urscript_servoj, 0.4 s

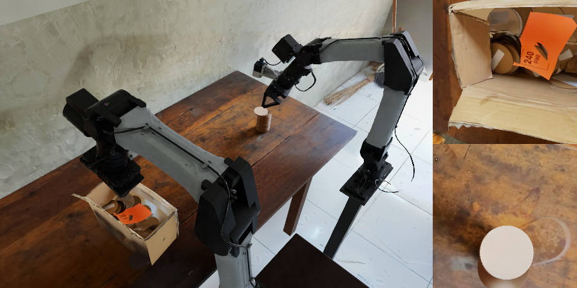R joints 2 93 72 -41 -7 -13, 396 -270 138, 46 16 -88, 30 -95 -1, 80. L joints 9 97 107 -80 0 90, 362 362 249, 32 4 -95, -94 -13 -33, 77. Camera -129 535 812, 50 -52 -69, -71 -70 1
servoj([0.0411, 1.6271, 1.2582, -0.7206, -0.1299, -0.2351]) # right
rq_move(39) # right
servoj([0.1485, 1.7015, 1.8616, -1.3989, 0.0083, 1.5726]) # left
rq_move(47) # left

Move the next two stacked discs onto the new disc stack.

servoj([0.0537, 1.7349, 1.2700, -0.6235, -0.1210, -0.2219]) # right
rq_move(44) # left
